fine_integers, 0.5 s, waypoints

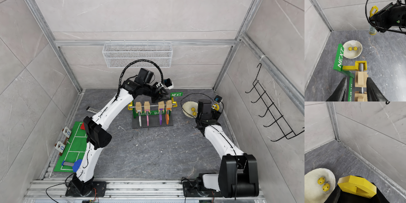R 372 -406 208, 64 -65 -41, -70 -71 5, 44. L 410 -124 289, 17 -82 -55, -98 -11 -15, 32. Camera -128 -44 890, 64 0 -77, 0 -100 0
37197,-40573,20765,21564,-8407,13677,4416,41034,-12372,28933,17078,-16586,10661,3211

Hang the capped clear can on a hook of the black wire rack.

37715,-48020,24860,17481,-12366,12129,0,40838,-12107,28056,17316,-16731,10268,3162
